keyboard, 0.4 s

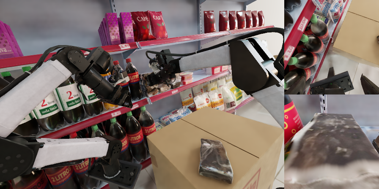R 40 153 701, -42 38 82, 89 -1 46, 72. L -116 168 446, 36 82 44, 78 0 -63, 92. Camera 827, -6 30 95, 98 18 0

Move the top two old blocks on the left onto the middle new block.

R> r4 s1 x41
